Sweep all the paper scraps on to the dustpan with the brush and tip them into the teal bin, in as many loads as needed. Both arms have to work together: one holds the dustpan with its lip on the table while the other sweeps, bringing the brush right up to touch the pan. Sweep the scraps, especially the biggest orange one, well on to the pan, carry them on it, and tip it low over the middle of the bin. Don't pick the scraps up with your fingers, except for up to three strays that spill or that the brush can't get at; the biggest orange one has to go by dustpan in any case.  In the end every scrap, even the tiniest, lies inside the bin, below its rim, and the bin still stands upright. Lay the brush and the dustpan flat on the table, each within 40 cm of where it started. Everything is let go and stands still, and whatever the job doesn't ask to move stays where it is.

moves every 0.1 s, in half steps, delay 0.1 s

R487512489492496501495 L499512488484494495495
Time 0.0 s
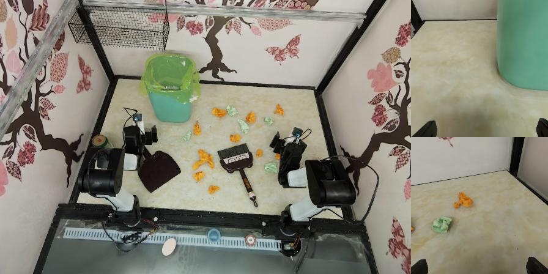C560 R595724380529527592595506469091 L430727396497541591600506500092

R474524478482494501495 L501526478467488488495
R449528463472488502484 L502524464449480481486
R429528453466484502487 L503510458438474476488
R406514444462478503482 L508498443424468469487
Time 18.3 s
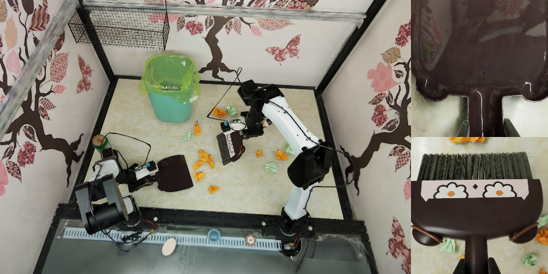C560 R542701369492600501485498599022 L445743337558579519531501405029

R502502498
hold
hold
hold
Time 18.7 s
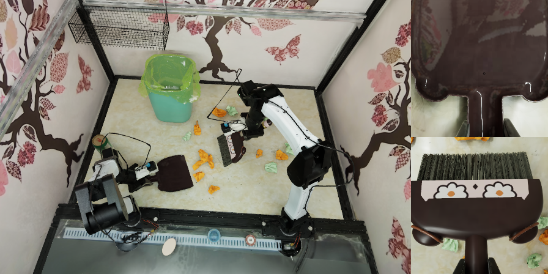C560 R542701368492600500485499599022 L445743337558579519531500405029

R499508508505500492490 L498502500
R495518516511498483490
R485534519514492469490
R471546520517486459490
R461552517517482455490
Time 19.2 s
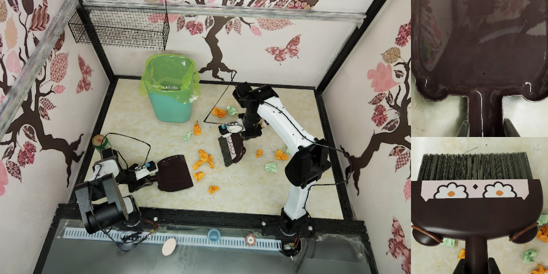C560 R540705369505600503479498598022 L445743337558579520532500405029

R459550515517482457490
R456534505512490471490
R454520495507496485490
R434510476500502502490
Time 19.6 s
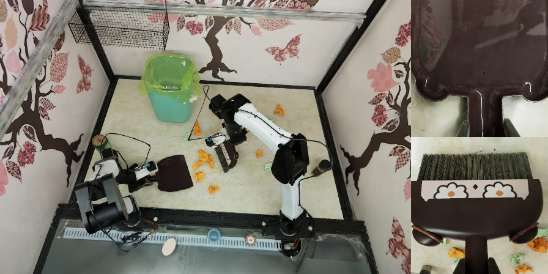C560 R529713368520598508468499595022 L445743337558579520532500405029

R415506460493506513490
R400508451489506517490
R392512449487506519490
R395514455487506523490
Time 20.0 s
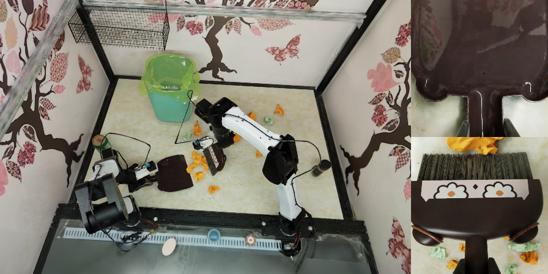C560 R515713364514599507468498595022 L445743337558579520532500405029

R395512461490506527490
R405510464490506527490
R408506468492504527490
R414508474492504525490
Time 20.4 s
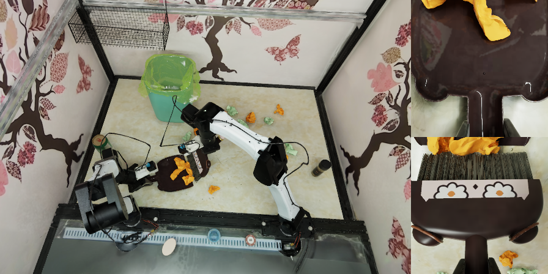C560 R501715358503600503468498595022 L445743337558579520532500405029

R420508475493504520490
R437512482495504514490
R451516485497502510490
R469512490499502508490
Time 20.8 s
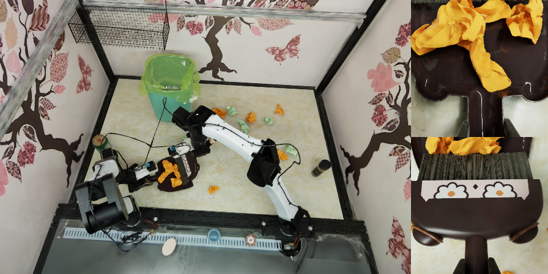C560 R492716356497600501468498595022 L445743337558579520532500405029

R480506493498502506490
R484504495498502506490
R486504495498502506490
R506492500499508508490
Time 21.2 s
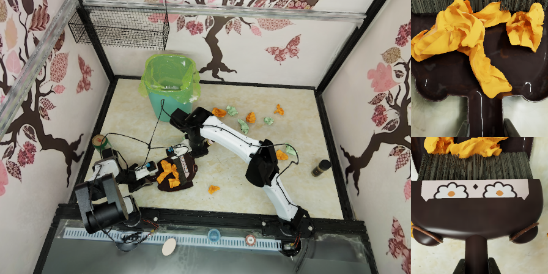C560 R492717355497600501468498595022 L445743337558579520532500405029

R524480506499516508490
R556462504497524508490
R580440505497532510490
R612418503499542510490
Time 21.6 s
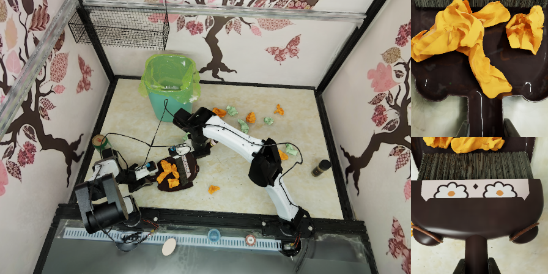C560 R498717356497600498476501597021 L445743337558579520532500405029

R626402500499546512490
R621410480501548510490
R611428458501548508490
R592458412500544498490 L502486500502500496490
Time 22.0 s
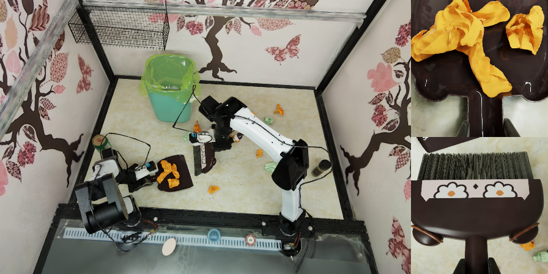C560 R521702354493600501503499600021 L445743337558579520532501405029

R580476380502542494490 L504470500505500492490
R583486360501546488490 L508446497507502487490
R591490356501552486490 L514422497507502480490
R590492376501554486490 L526410504506510476490
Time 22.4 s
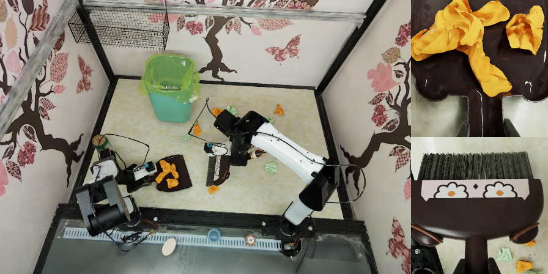C560 R531700334497600501519499598021 L443739337557579522531504405029

R585498394499550486490 L541408507504518470490
R565502426499540490490 L564426522504538472490
R550506445499530490490 L581446537504552476490
R534504466502520494490 L599464548501572480490
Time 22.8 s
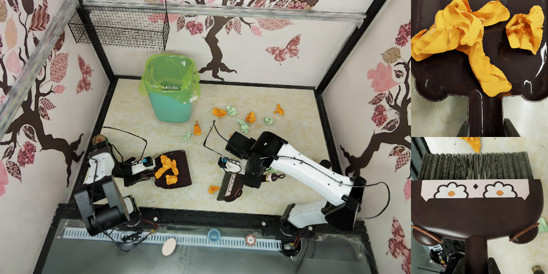C560 R542699319502600500537499593021 L447731340563577511513504401029

R523504478502512496490 L606470555497580484490
R509504489500506498490 L604472559495582486490
R500502496498502500490 L596472552489580489490
L581480541488564495490
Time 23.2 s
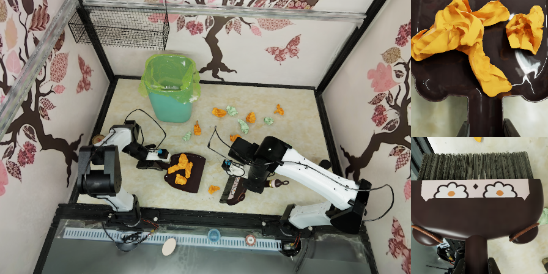C560 R543699317502600500540499592021 L462731350562576480466503406029

L568486534486550499490
L549512519492532503490
L535536514498518506490
L520552493499508508490
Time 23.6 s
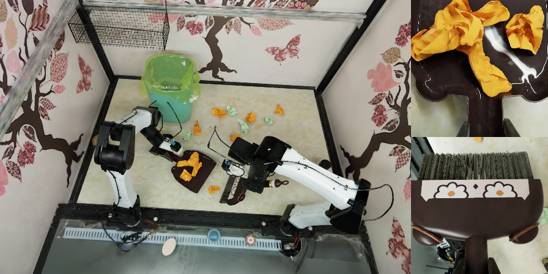C560 R543699317503600500540499592021 L471734357553578467445502417029

L515560489501502510490
L515546487498498502490
L518528497498494496490
L518510503499494492490
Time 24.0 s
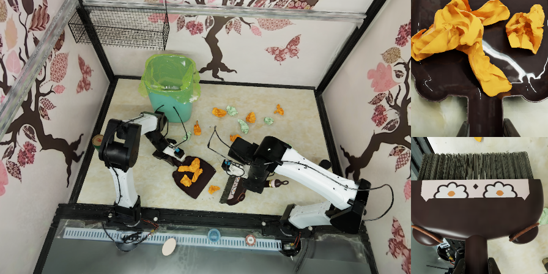C560 R543699317503600500540499592021 L471742355548581467442501418029

L516506507500494494490
L515504507500496496490
L513504507500496496490
L513504507500496496490
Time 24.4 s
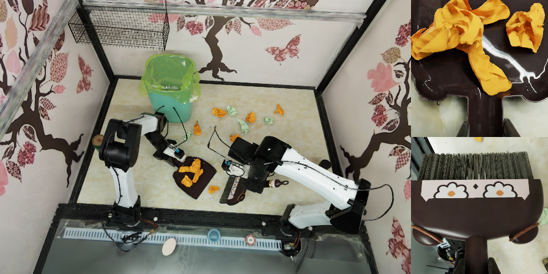C560 R543699317503600500540499592021 L471742355549581467442501418029

L513504507500496496490
L512502505
L510500503
L506498502
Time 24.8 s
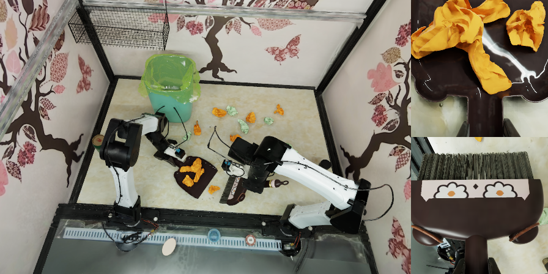C560 R543699317503600500540499592021 L473743356551580468444502417029

hold
hold
hold
L500498496
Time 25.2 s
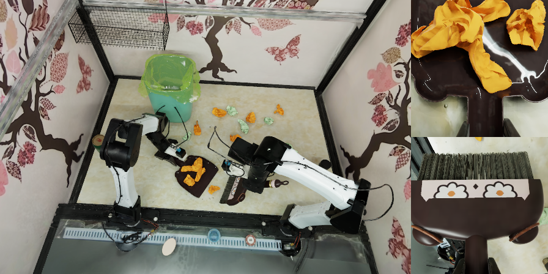C560 R543699317503600500540499592021 L473743357551580468444503417029

L500498496
L498498496
L498498496
L500498496
L500498496
hold
L498498496
hold
L500498496
L500498496
L500498496
hold
R511498513500492498490 L500490494496500498490
R522496527502484498490 L501482490494498498490
R542496555500474496490 L504458494493498492490
R555494577500466494490 L506434500495496486490
R579492601499458492490 L517408509495486482490
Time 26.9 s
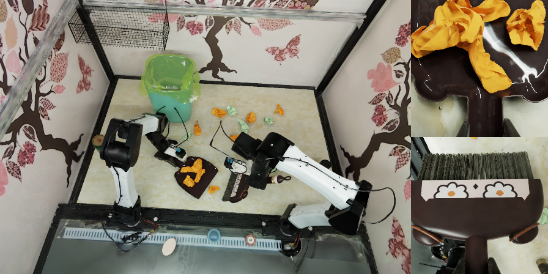C560 R548699323503600499536500593021 L473741355550579465444499417029

R596488616499452490490 L525388514495476478490
R612486617501444484490 L557404516497462478490
R621484608501438478490 L585428516499450480490
R628482586498430470490 L622452528503440482490
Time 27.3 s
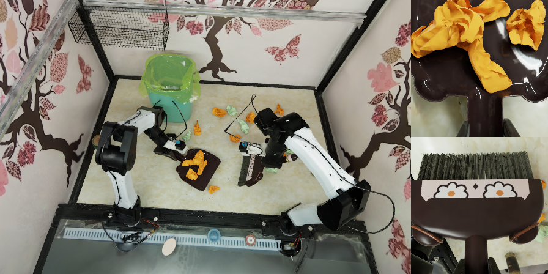C560 R564698341507600500523498597021 L477730358559576473456502410029

R637478571496428464490 L651462542507434480490
R642474563495440454490 L664460559511428479490
R645472565497454448490 L665452569515424477490
R650466582499474432490 L652446554516418475490
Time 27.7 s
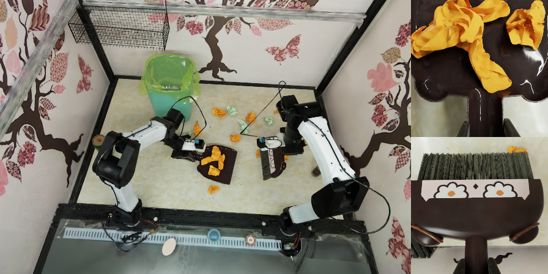C560 R583695352523597504498497600021 L499729358564576489480502402029

R659460598505492418490 L639438537516412471490
R643468599506496409490 L613440518516422473490
R626476592506494407490 L599440517518432473490
R595482574502490416490 L576476525517452483490
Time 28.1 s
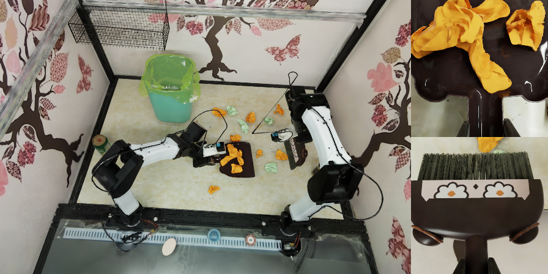C560 R601694365554584507494496600021 L516729353564576510510505401029

R574486561501490426490 L556512528514468493490
R555490540496492442490 L540530535510480497490
R540490531495494454490 L532538534510488501490
R523490515498496474490 L513530513500494502490
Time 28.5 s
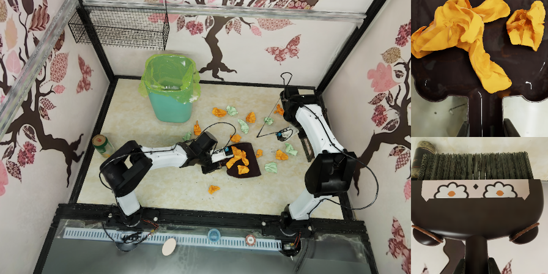C560 R608695372573568510489497599021 L518740353556581515520504402029

R508494503499498490490 L501524490492500505490
R506494498498498494490 L501508490494502502490
R506492498498498494490 L503508492
R506492498498498494490 L504506496
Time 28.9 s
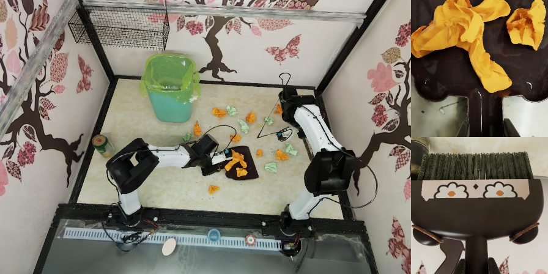C560 R608695373574567510489497599021 L518742352555582513521501402029

R508490497498498494490 L504504498
R508490497497498492490 L502504500
R508490497497498492490 L502504500
R508490497497500492490 L502504500
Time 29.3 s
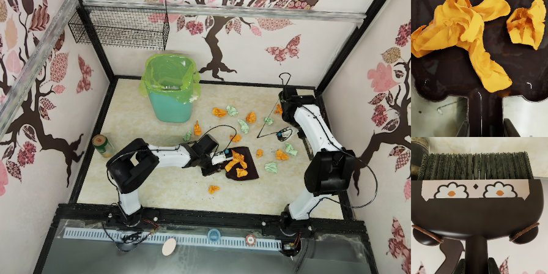C560 R608695373573567510489497599021 L518742352555583512521501402029

R508490497497500492490 L502504500
R508490497500500494490
R506492498
R504494498
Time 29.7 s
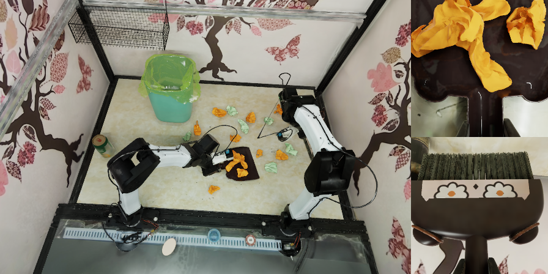C560 R609695373575566510488498599021 L519742352555583512520501402029

R504494498
R502496498
hold
hold
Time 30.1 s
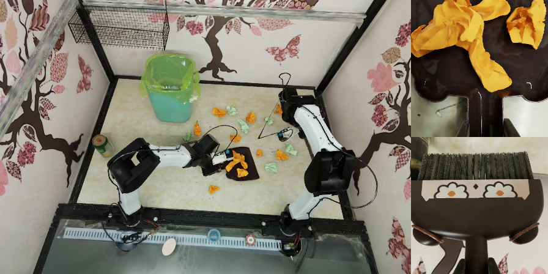C560 R609694372575565510488498599021 L519742352555583512520501402029

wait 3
R501502508497502508490 L509462515507500484490
R501504514493502518490 L518422533512502465490
R503506538492506531490 L501402542513500459490
R504518556491508543490 L487380547513498455490
R500534558497524552490 L478338558513486457490
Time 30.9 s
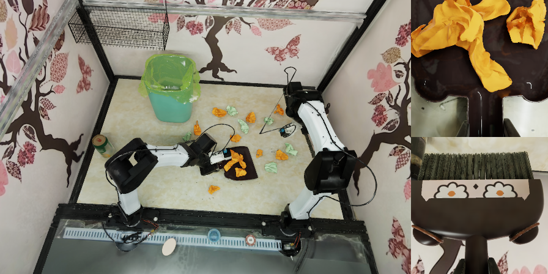C560 R612690379568572508493496600021 L514737355559579514522501402029

R495542546506538562490 L472310558511476461490
R492544529517554569490 L460296555510464471490
R489544517523566573490 L452286557511456477490
R487546509527572574490 L446286556509454479490
